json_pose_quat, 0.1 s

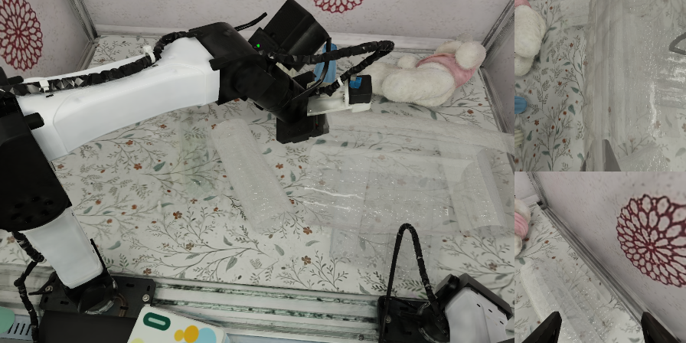R 215 -483 219, 62 -53 -58, -65 -76 1, 71. L 261 -76 226, 20 -60 -77, -97 -4 -22, 4. Camera -121 3 692, 52 4 -85, 8 -100 0
{"right": {"position": [0.215, -0.483, 0.219], "rotation": [0.162, 0.835, -0.307, 0.428], "gripper": 0.071}, "left": {"position": [0.261, -0.076, 0.226], "rotation": [0.146, 0.656, -0.676, 0.303], "gripper": 0.004}}

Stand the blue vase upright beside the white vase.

{"left": {"position": [0.261, -0.090, 0.208], "rotation": [0.116, 0.612, -0.682, 0.383], "gripper": 0.000}}
